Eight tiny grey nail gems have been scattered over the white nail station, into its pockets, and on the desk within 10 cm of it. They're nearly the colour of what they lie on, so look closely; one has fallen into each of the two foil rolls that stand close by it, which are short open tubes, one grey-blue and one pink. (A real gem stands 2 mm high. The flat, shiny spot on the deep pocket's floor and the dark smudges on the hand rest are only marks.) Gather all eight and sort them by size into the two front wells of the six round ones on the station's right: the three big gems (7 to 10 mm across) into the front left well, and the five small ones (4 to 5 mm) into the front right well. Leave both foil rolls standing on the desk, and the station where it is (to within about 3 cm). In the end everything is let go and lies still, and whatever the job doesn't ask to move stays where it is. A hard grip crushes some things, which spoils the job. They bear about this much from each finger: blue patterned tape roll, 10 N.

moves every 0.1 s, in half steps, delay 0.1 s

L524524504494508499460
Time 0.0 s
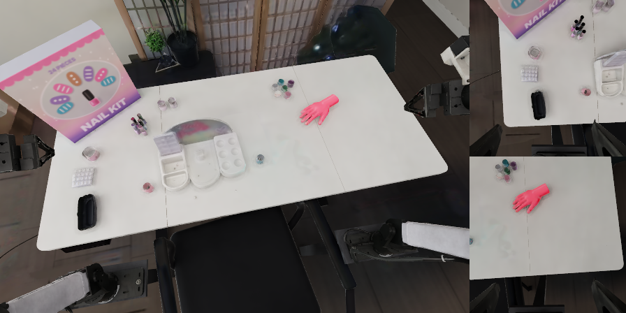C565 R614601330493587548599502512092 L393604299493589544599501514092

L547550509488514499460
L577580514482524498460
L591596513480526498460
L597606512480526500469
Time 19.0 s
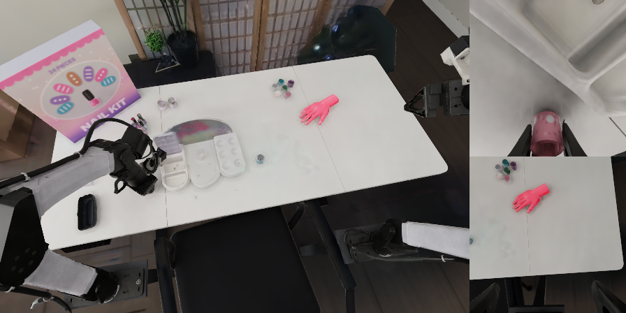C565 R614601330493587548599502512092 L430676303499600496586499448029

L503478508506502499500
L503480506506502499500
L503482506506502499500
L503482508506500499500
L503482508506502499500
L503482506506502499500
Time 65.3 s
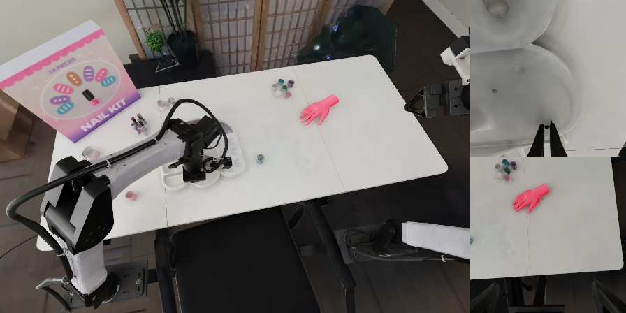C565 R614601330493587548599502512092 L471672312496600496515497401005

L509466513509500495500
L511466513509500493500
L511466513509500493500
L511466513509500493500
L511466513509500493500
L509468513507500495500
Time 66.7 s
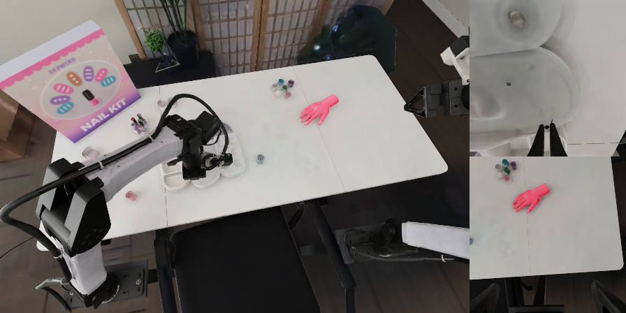C565 R614601330493587548599502512092 L472668313499600499514499401005

hold
L527492509500500496500
L555484516501500492500
L592486527503500486500
L612508523497500486500
L615536514491500489500
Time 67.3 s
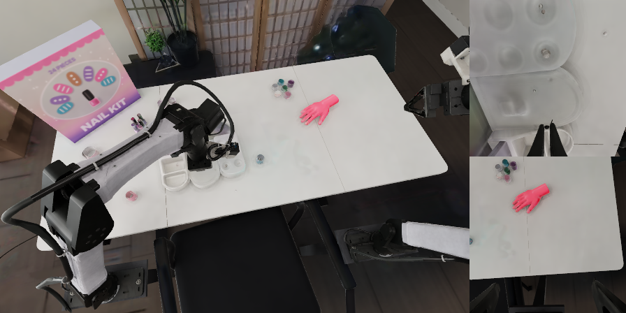C565 R614601330493587548599502512092 L484658320508600506514505401005

L609546511489498491500
L592548507491496493500
L580550506493496493500
L560550500492496497500
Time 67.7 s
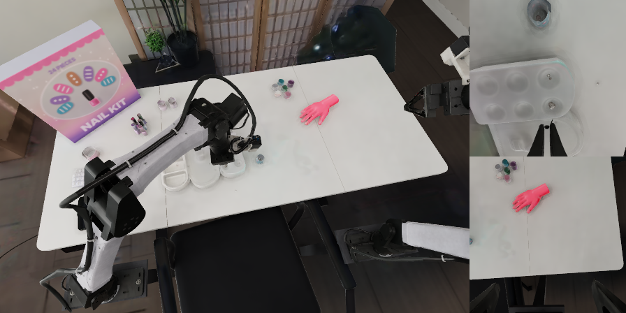C565 R614601330493587548599502512092 L499659324516599506513504401005

L547552497490496499500
L529550491490498503500
L517550488489498505500
L511548487491498505500
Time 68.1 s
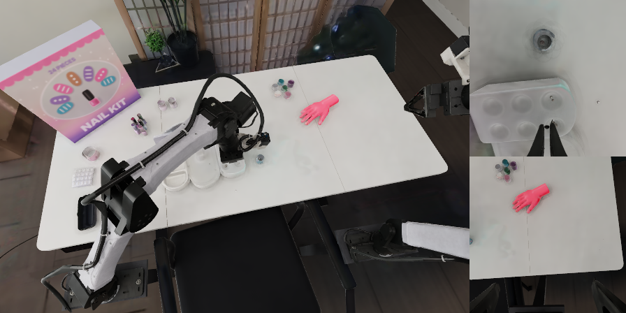C565 R614601330493587548599502512092 L504660325518598505514503401005

L509546487491500505500
L508548485491500507500
L508548485491500507500
L505542486493500505500
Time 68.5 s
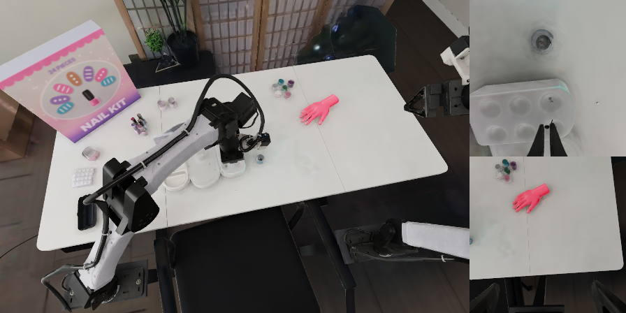C565 R614601330493587548599502512092 L504663324517598504514501401005

L503526492496500504500
L500512496
L498510500
L498508500
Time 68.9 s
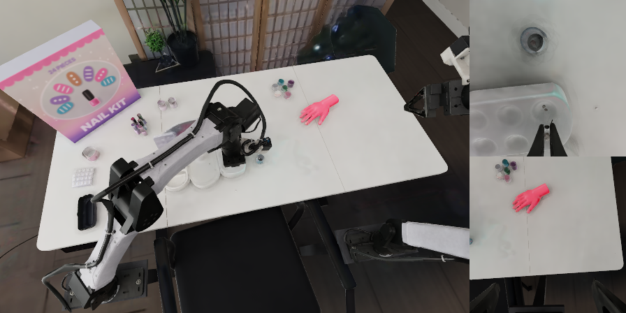C565 R614601330493587548599502512092 L505665323516599502515500401005

L498506500
hold
hold
hold
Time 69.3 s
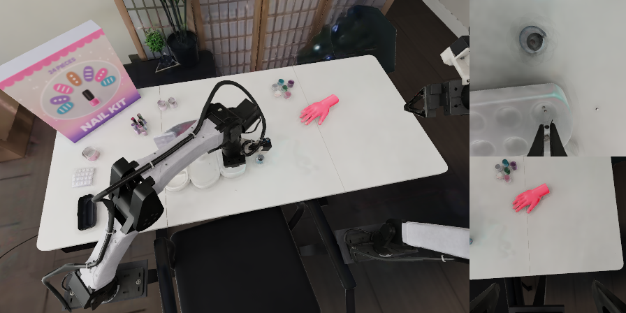C565 R614601330493587548599502512092 L505666323516599502515499401005

hold
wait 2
L500506500
L500516500
L498516500
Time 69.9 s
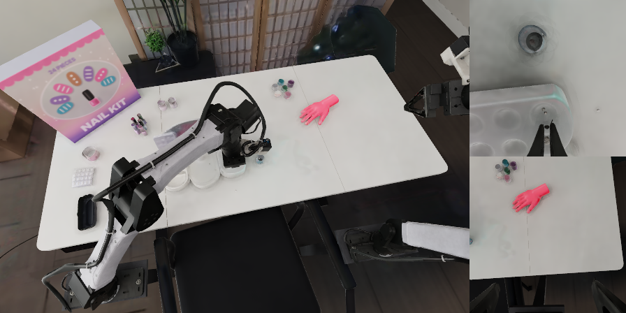C565 R614601330493587548599502512092 L505668323516599502515499401005

L498508498
L500500500500500500514
L500496500500500500511
L500494502500500500505
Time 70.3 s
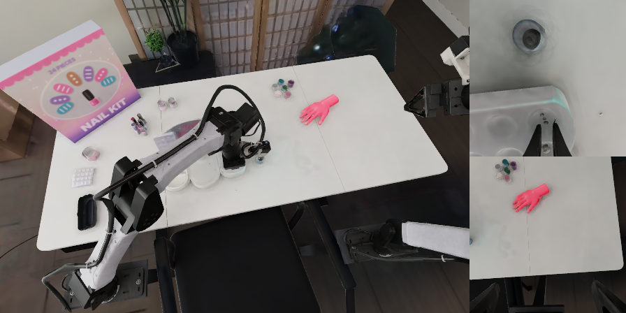C565 R614601330493587548599502512092 L505669323515599501514499401016

L500494504
L500494502
L502494504
L502482504
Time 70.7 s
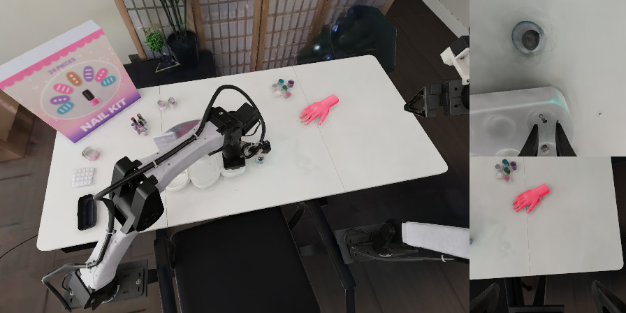C565 R614601330493587548599502512092 L505669323515599501514499401016

L502468504
L485436507504500500500
L471410507504500504500
L429426511503500512500
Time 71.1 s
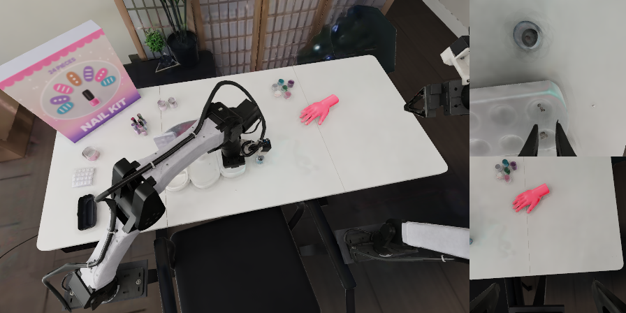C565 R614601330493587548599502512092 L503662321512599497515496401016

L395450524506500517500
L377502522504500522500
L384514519506502521500
L422514512511504511500
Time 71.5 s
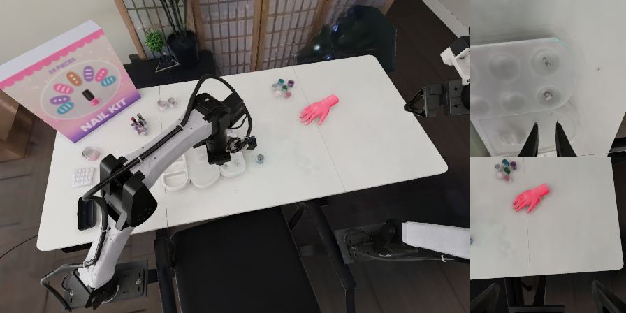C565 R614601330493587548599502512092 L489664323503600494517494402016

L451514505509506507500
L474494503510506503500
L483474506510504499500
L487462509510502497500
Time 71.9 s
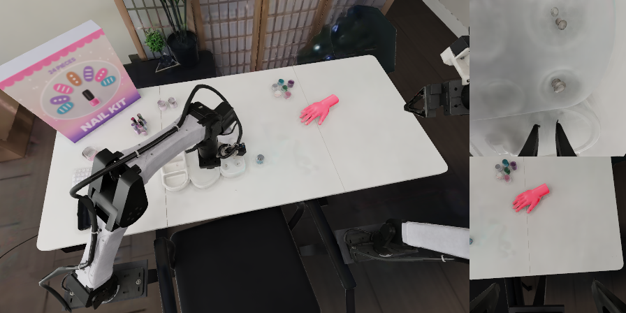C565 R614601330493587548599502512092 L482671322497600494515495401016

L489462509510502497500
L489462509510502497500
L489462509510502497500
L491466509508500497500
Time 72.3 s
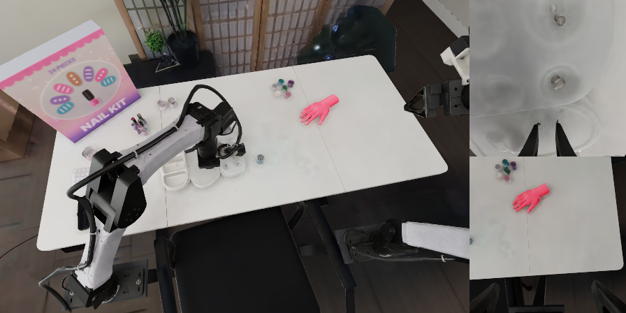C565 R614601330493587548599502512092 L482669323498600496515497401016

L495478508
L498494502
L498504500
L500504498
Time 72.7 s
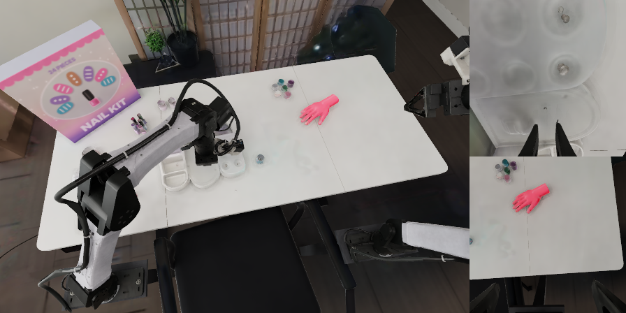C565 R614601330493587548599502512092 L481666324499600499515499401016

L500504498
L500504498
L500504498
L500504498
L500504498
L500504498
L500504498
L500504498
L504514504
L505524509
L505534507
L503544506
L498550496494500503500
L495552491491500505500
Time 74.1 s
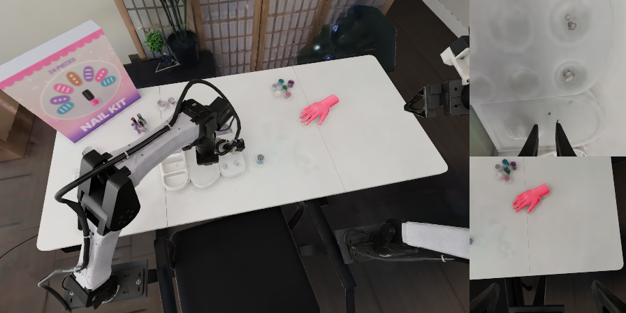C565 R614601330493587548599502512092 L482667325500600501515501401016

L495544491491500505500
L497536494493500505500
L498530496494500503500
L498528498496500504500
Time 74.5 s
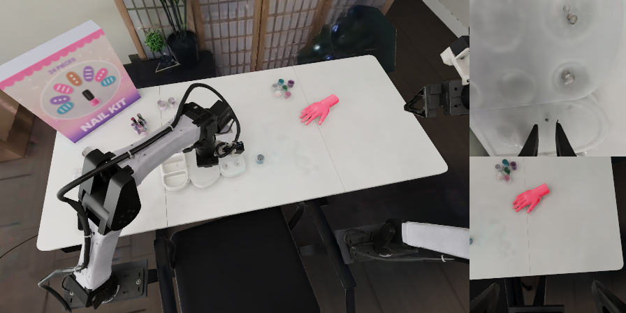C565 R614601330493587548599502512092 L481670324499600500515500401016

L498528498
L498528498496500504500
L498524498
L500514498
L500510500
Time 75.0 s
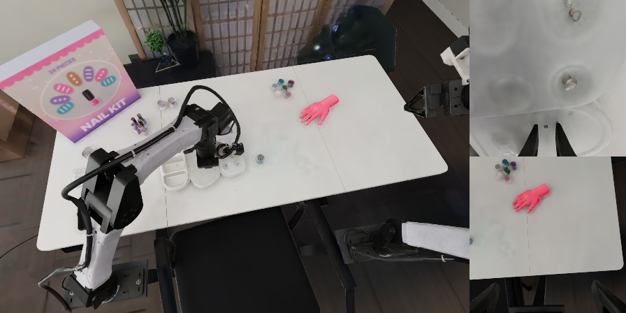C565 R614601330493587548599501512092 L481672324498600499515499401016

L500510500
L500508500
L500508500
L500508500
L500508500
L500508500
L500508500
L500508500
L500508500
L500506498
L500506498
L500506498500500500495
L500506498500500500495
L500506496498500500495
L500506496498500500495
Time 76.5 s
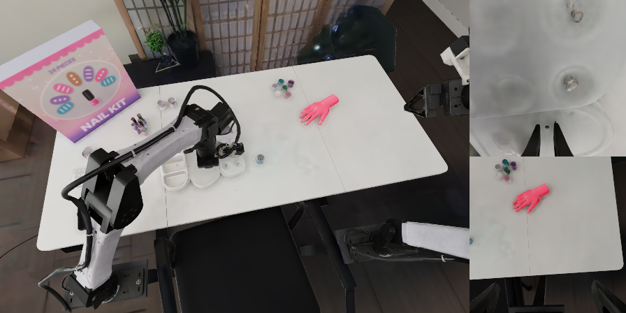C565 R614601330493587548599501512092 L481672324499600499515499401011

L500506496498500502495
L498506496498500502495
L498506496
L496506496
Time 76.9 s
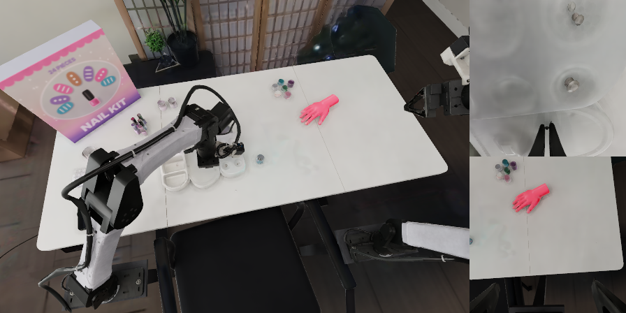C565 R614601330493587548599501512092 L482672325499600499515500401003

L498506496
L498506496498500502508
L498490498
L498474500
L500470500
L500466500
L500466500
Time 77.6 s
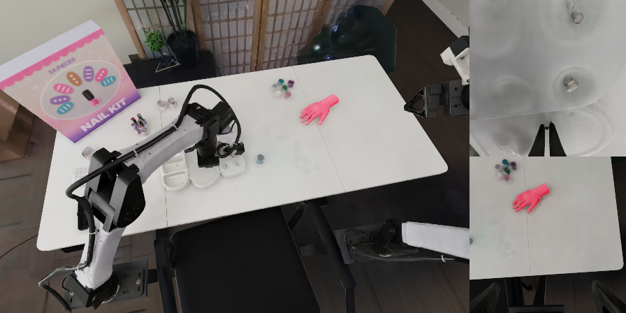C565 R614601330493587548599501512092 L481672324497600497515497401003

L504466504506500497500
L504466504507500495500
L504466504507500495500
L502466502504500496500
L502466502504500496500
L504468504507500495500
L504468504507500495500
L504468504506500497500
L504470504506500497500
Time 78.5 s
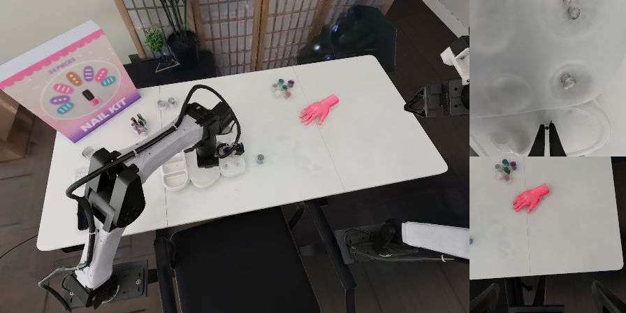C565 R614601330493587548599501512092 L481671324497600497515497401004

L504476504504500496500
L503484506
L504492504
L504496504
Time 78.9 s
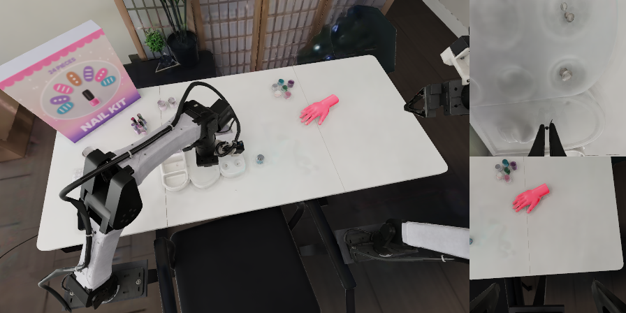C565 R614601330493587548599501512092 L481668324498600499515499401004

L502498502
hold
hold
hold
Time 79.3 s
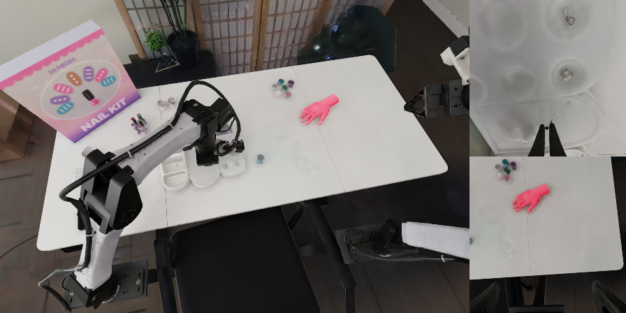C565 R614601330493587548599501512092 L481668324499600499515499401004

L526490501501500494500
L554480501501500488500
L586484503502500482500
L609504493498500480500
L606538482491500485500
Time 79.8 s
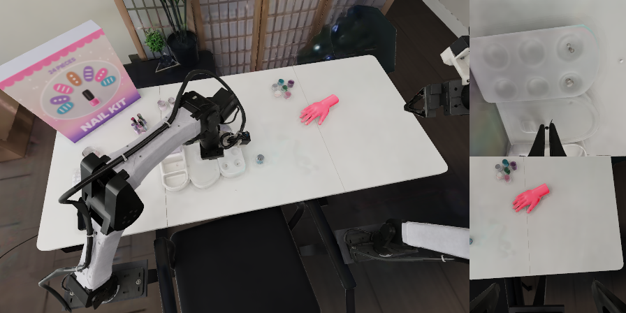C565 R614601330493587548599501512092 L492657328509599508514507401004

L589560479485498488500
L562564482485498492500
L548558487486496495500
L529552487488498499500
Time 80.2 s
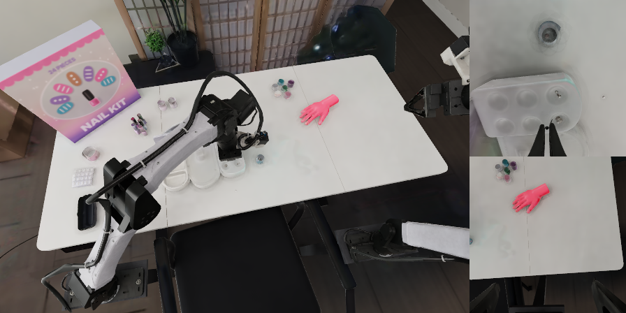C565 R614601330493587548599501512092 L503660327516599506514504401004

L520548486488498501500
L512548485488500503500
L509548487490500503500
L509550487489500505500
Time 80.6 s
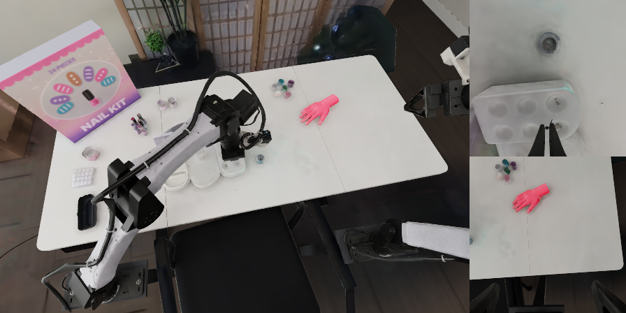C565 R614601330493587548599501512092 L505660327517598506515504401004

L508550485489500505500
L505544486490500503500
L503526490494500501500
L501514494
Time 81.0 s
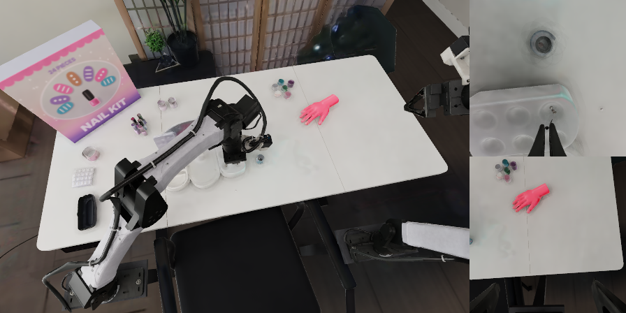C565 R614601330493587548599501512092 L506665326516599502515500401004

L498510498
L498508498
L500506500
L500504500
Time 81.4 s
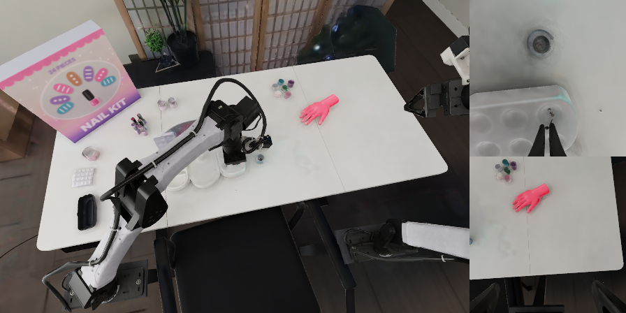C565 R614601330493587548599501512092 L506666325516599502515499401004

hold
hold
hold
L500508500
L498516500
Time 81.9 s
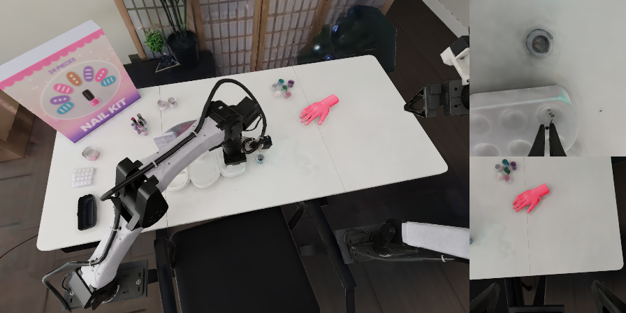C565 R614601330493587548599501512092 L506666325516599502515500401004

L496516498
L496506498
L500494502502500500514
L496492502502500500512
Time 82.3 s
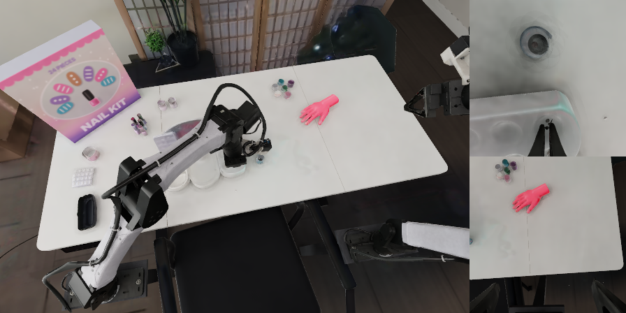C565 R614601330493587548599501512092 L506670324516599500514498401009

L495490506502498500506
L491492505
L491492505
L491492505
L491478505
L493466505
L498426504505500490500
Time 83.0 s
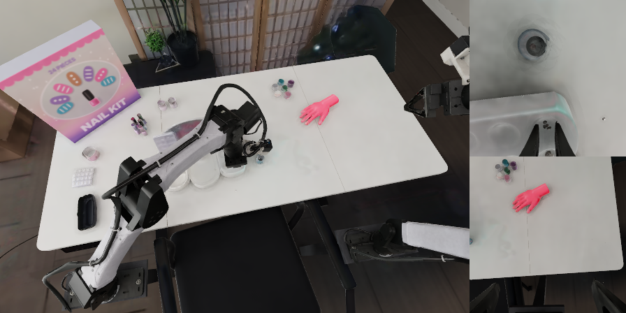C565 R614601330493587548599501512092 L505669323514599499514497401015

L507396511508500477500
L505362490509500473500
L502320476511500469500
L501332446510500479500
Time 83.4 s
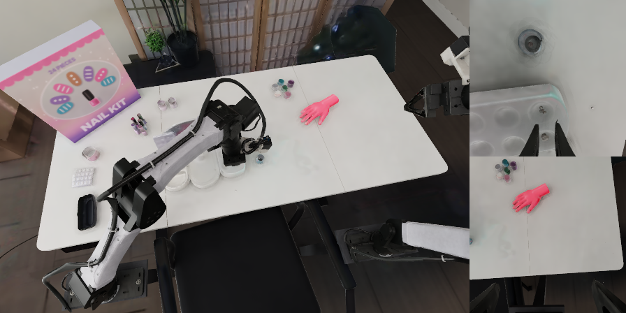C565 R614601330493587548599501512092 L505658322520598500515497401015

L500370422509500493500
L495466407499500526500
L492540401495502554500
L494594435499500546500
